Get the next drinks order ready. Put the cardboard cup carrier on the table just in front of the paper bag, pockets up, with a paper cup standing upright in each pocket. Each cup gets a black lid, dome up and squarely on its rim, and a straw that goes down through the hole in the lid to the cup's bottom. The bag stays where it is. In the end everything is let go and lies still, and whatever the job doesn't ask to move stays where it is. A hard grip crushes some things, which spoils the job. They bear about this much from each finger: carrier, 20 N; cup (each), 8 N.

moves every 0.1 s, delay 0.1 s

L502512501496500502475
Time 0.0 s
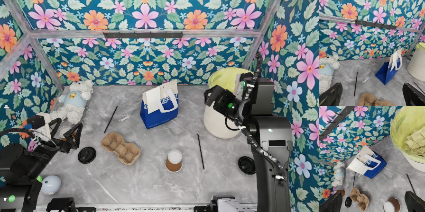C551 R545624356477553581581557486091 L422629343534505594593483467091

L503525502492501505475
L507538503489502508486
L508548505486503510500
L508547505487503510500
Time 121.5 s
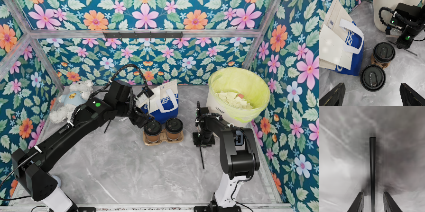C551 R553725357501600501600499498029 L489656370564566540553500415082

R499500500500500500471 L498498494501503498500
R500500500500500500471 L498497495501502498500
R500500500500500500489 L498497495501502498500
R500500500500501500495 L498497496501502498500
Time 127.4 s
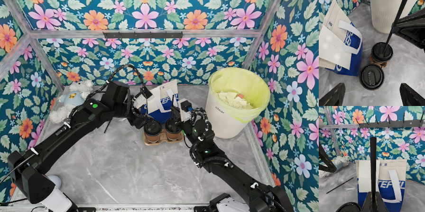C551 R510654374450499587586503550005 L489655368566564539551499414082

hold
R500500500
R499501500501500501495
R499503500
R498507500
R498513500
R498516501
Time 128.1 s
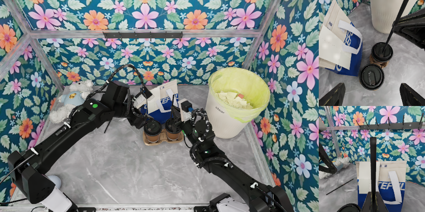C551 R510653374450497586586503550005 L489655368566564539551499414082

R499514502
R499513502
R499513501
R499513501
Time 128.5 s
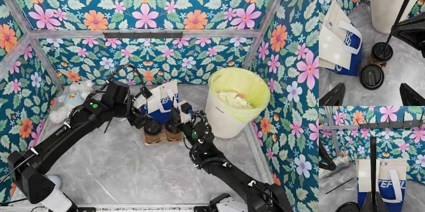C551 R510655374450497586586503550005 L489655368566564539551499414082

R499515502498501499495
R498514502
R498513502
R498512501
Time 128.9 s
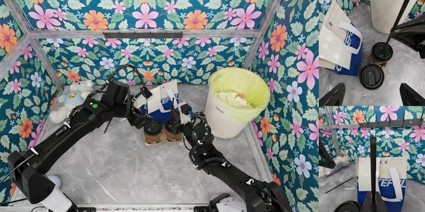C551 R510657374450497586586503550005 L489655368566564538551499414082

R498509501
R498508500
R498509500
R498509501
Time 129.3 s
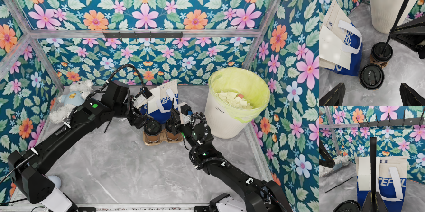C551 R510658374450497586586503550005 L489655368566564538551499414082

R499508501
R500505501
hold
hold
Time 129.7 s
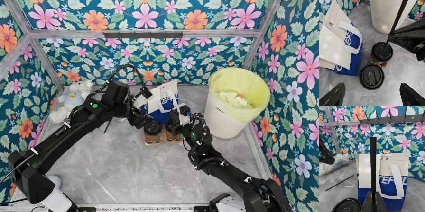C551 R510660374450498586586503550005 L489655368566564538551499414082

hold
R500500500
R500501500
R500503500
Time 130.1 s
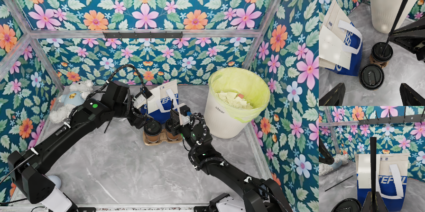C551 R510660374450498587587503550005 L489655368566564538551499414082

R500504500
R500505501
R500505501
R500503501
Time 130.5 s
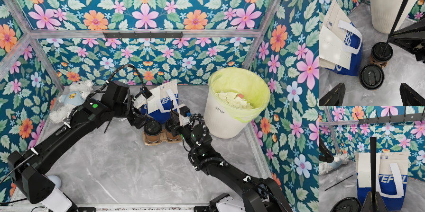C551 R510661374450498587587503550005 L489655368566564538551499414082

hold
hold
hold
hold
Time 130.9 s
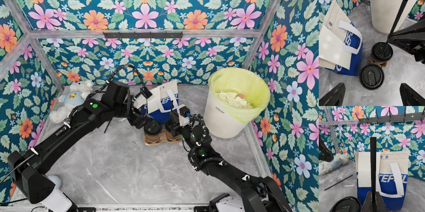C551 R510662374450498587587503550005 L489655368566564538551499414082

hold
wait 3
R500502500501499501495
R500505500
R500510500502499501495
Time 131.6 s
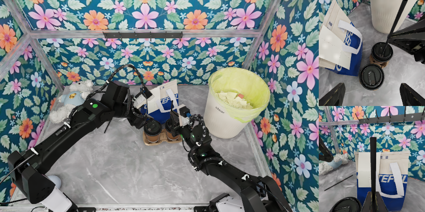C551 R510662374450498587587503550005 L489655368566564538551499414082

R500512500
R500512499503500502495
R500511499503500502495
R500510499503500502495
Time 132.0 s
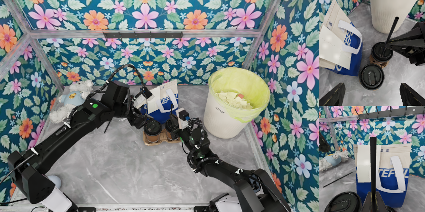C551 R510669374450499587587503550005 L489655368566564538551499414082

R500510500503500502495
R500509500503499502495
R500508500503499501495
R500505500503499501495
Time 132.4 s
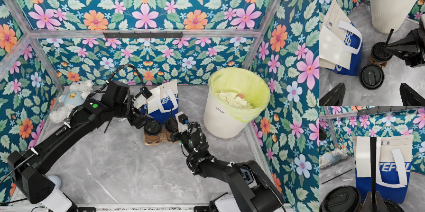C551 R510674374450499587587503550005 L489655368566564538551499414082

R499500499503500502495
R499500499502500501495
R500502500500500501495
R500505500
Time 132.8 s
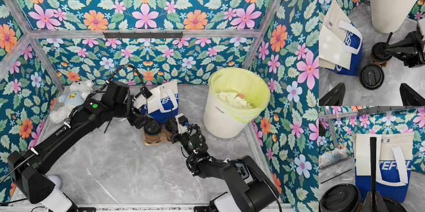C551 R510677374450497587587503550005 L489655368566564538551499414082

R500509500498499499495
R500508500
R500504500
R499502499
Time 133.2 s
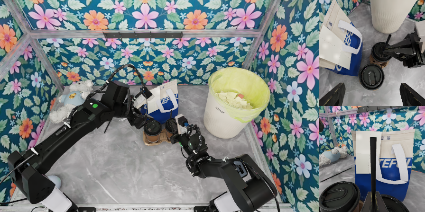C551 R510678374450498587587503550005 L489655368566564538551499414082

R499502499
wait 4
R500501500500500500540
R500500500500500500540
R500500500500500500527
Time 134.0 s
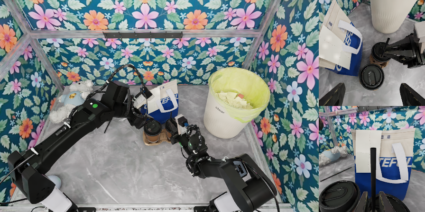C551 R510679374450499587587503550030 L489655368566564538551499414082

hold
hold
hold
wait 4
R501497497 L491508505497496503460
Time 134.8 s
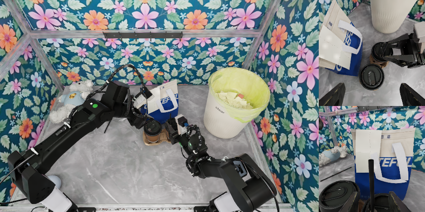C551 R510679374450499587587503550044 L489655368566564538551499414082

R504495494 L481517510495493506460
R506492490 L472525517492489508467
R507490487 L468531520490488509487
R506492487499499500500 L470534519489488509493
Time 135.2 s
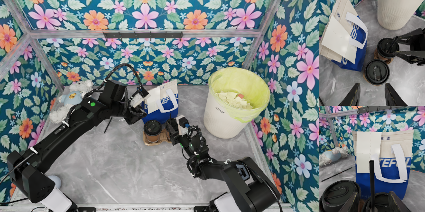C551 R511678373450498587587503550044 L484657370562567540555499416038

R505495487498498499500 L470535519488488509500
R505498487496498498500 L470533519488488509500
R505499486496498498500 L468532520488487509500
R503502490496498498500 L477525513490490507500
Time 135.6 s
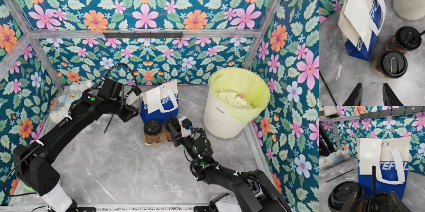C551 R512673368449496586586503551044 L473667379550577540567496426031

R499507489494496497500 L477526511490490507500
R495510488492494495500 L475528513489490507500
R493508484492493495500 L470531518488488508500
R490509483491492494500 L466535521487487508500
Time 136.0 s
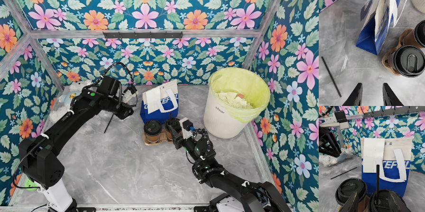C551 R512672365446498584584503554044 L467672383542582539573494432031

R489512485490491493500 L467536520487487508500
R486514485489491493500 L469534518488487508500
R487509488491492493500 L470533519488487508500
R489504490493494495500 L470533519488487507500
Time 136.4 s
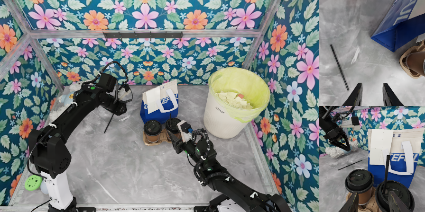C551 R510676360440509579580503560044 L455682393530589535583494445031

R492500493495495495500 L469533520488487507500
R494499495496496497500 L467535517487487508500
R495496497498497498500 L467536515486487509500
R496494498 L466537514486487509500
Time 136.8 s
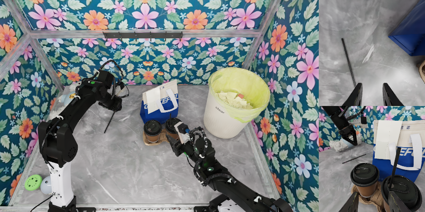C551 R508678357437516576578504563044 L445690402521593531590494456031

R496492499 L466539512485486509500
R496490499 L467539509485487509500
R496488500 L471536505485488508500
R497489500 L477534500487491506500
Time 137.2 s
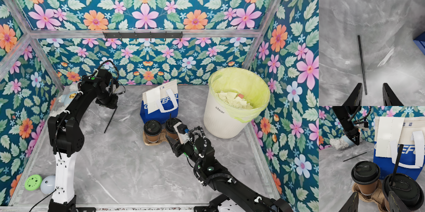C551 R508679357437518575577504564044 L435699410511596525595497468031

R498494500 L483531496488493505500
L487529494489495504500
L491524495491496504500
L494523494493497503500
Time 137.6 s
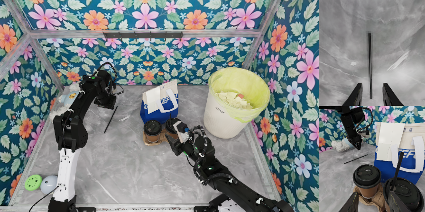C551 R507676357436516575576503564044 L431705413507598519597498475031

L496523492493498502500
L497523493494498502500
L497523493494499502500
L498525494494499502500
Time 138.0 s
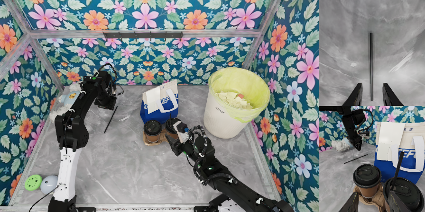C551 R507676357436517575576503564044 L430707413506598518597498476031

L498526494495499502500
L498526494495499502500
L498525493494499502500
L498516495496499501500
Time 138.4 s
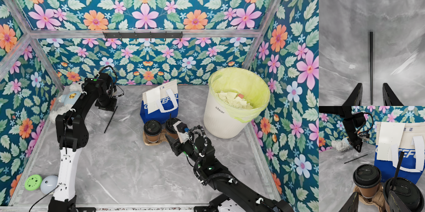C551 R507676357436517575576503564044 L430711413506598517597498476031

L498514495496499501500
L498515495496499501500
L498515493495499502500
L498514493495499502500
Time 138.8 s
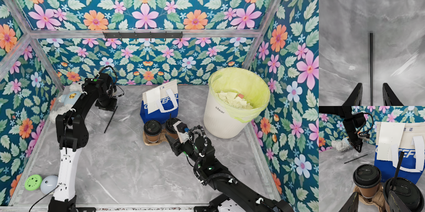C551 R507676357436517575576503564044 L430711413506598517597498476031

L498512495496499501500
L499509495497500501500
L499505496
L500501498
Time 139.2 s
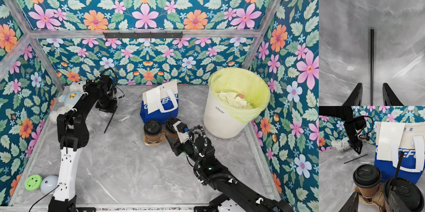C551 R507676357436517575576503564044 L430714412505599514597499477031

hold
L501498500
L501498500
L501498500
L501498500
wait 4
L501503504
L502508507502500500500
L502514508
L502518508
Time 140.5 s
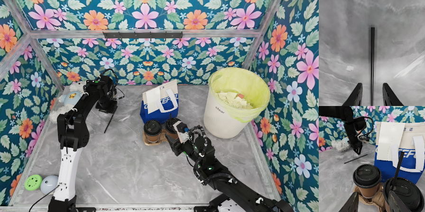C551 R507676357436517575576503564044 L429715412504599514597499477031

L502520506
L501518505
L501515504
L501514503
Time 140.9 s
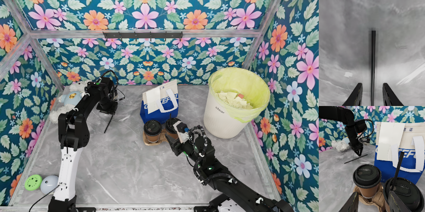C551 R507676357436517575576503564044 L429719413504599514597499477031

L502515502500501500500
L502512503
L501510503
L501512501499500500500
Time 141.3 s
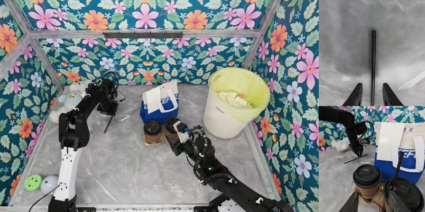C551 R507676357436517575576503564044 L429722413504599514597499477031

L501511500
L501509501
L501506501
L501504502
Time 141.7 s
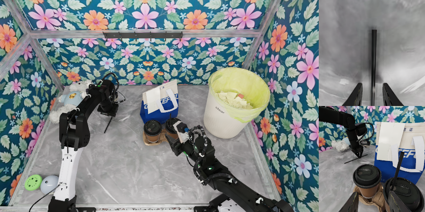C551 R507676357436517575576503564044 L429723412504599513597499477031

L501504502
L501503502
L501503502
L501501503
L501499503
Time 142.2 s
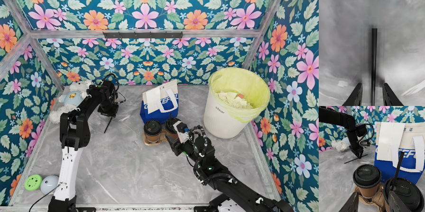C551 R507676357436517575576503564044 L429725412504599512597499477031

L501499502
hold
hold
hold
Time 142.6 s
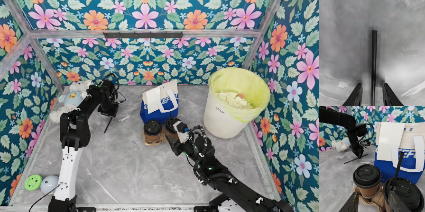C551 R507676357436517575576503564044 L429725413504599513597499477031

hold
L500499500501500500470
L500499500500500500470
L500500499500500500488
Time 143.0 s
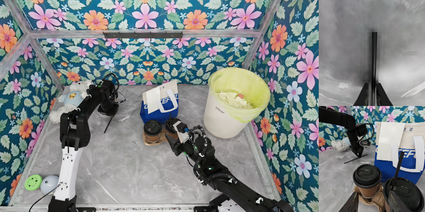C551 R507676357436517575576503564044 L429725413504599513597499477009

hold
hold
hold
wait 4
L500492499
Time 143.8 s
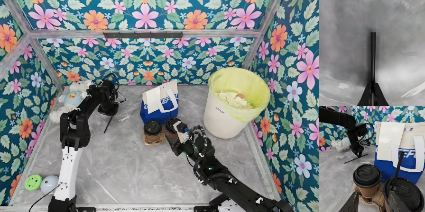C551 R507677357436517575576503564044 L429725413504599514597499477006

L500485498
L504472496503501499496
L508460495507502498496
L516449491514505497496
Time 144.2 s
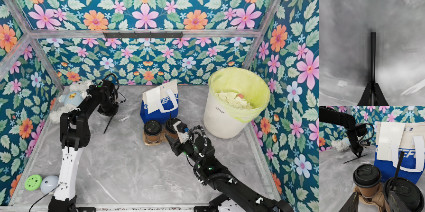C551 R507677357436517575576503564044 L430724411504599512597499476006

L523439491521506496496
L528437493528507495496
L531439498532508495496
L532443500534508493496
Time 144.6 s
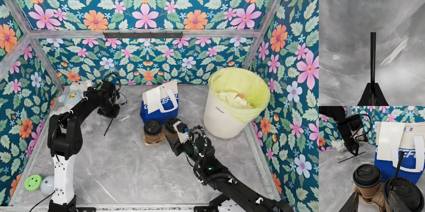C551 R507677357436517575576503564044 L436711402508597524595500470006

L532445501534507492496
L533443501534507490496
L535440501534507488496
L535437501534507487496
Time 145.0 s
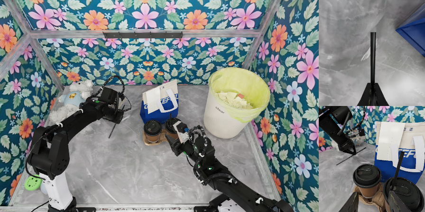C551 R507677357436517575576503564044 L447699394517587546592503461006

L535436500533506485496
L534436498533506485496
L534435496533505484496
L535434494532505483496
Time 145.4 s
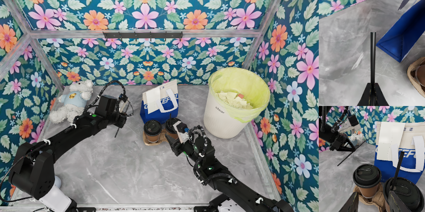C551 R507677357436517575576503564044 L457687388531570564588504453006

L534431494532505483496
L534430493532505481496
L532429491531505480496
L532429489530504479496
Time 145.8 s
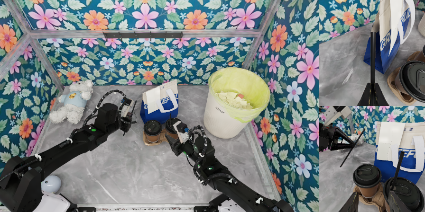C551 R507677357436517575576503564044 L468674381545549575585505447006

L531427488529504477496
L531426486529504476496
L529426484528505475496
L527429484527505475496
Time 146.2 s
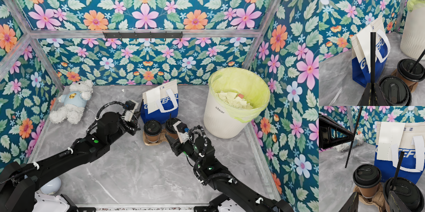C551 R507677357436517575576503564044 L478663375555527579581504442006

L524431484526505475496
L517445488522503478496
L512461491517502482496
L505478497511500488496
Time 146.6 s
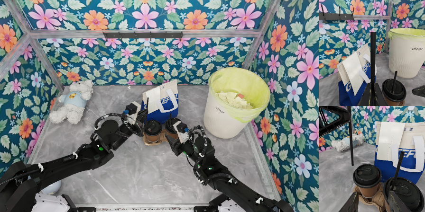C551 R507677357436517575576503564044 L487648368564498577577502436006

L501486500508499491496
L498488502506499492496
L498489502506499494496
L499492502505499495496
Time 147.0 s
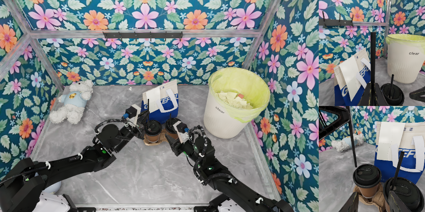C551 R507677357436517575576503564044 L488649366564491576576501435006

L500492502504499495496
L500492503504499495496
L500492503504499496496
L499490503504499496496
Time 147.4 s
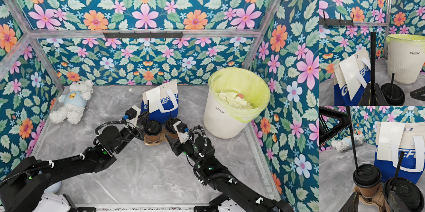C551 R507677357436517575576503564044 L488650367564490576577501436006

L499489502503500496496
L499488502503500496496
L500488502503500496496
L501488501503500496496
L501488501503500496496
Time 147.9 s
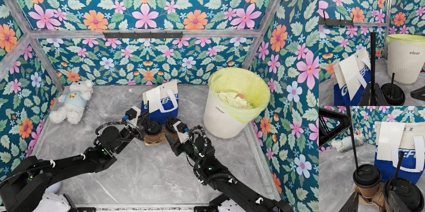C551 R507677357436517575576503564044 L488650367564489576577501436006

L501489501503500497496
L500492501502500498496
L501493501
L501494501
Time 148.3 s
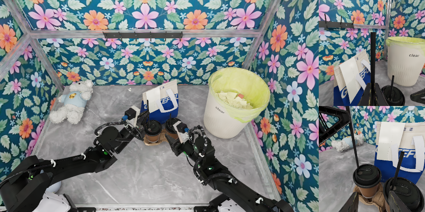C551 R507677357436517575576503564044 L488649366564487576577500436006

L501495501
L501495501
L501497501
hold
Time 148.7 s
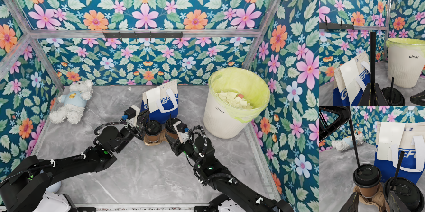C551 R507677357436517575576503564044 L488647367564486576577500436006

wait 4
L499501500500500499496
L498501501
L497504501501499499496
L497507501
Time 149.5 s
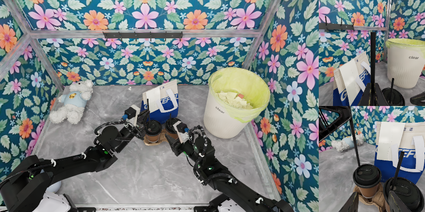C551 R507677357436517575576503564044 L488647367564485576577500436006

L496511501
L496514500
L495514499
L495516499
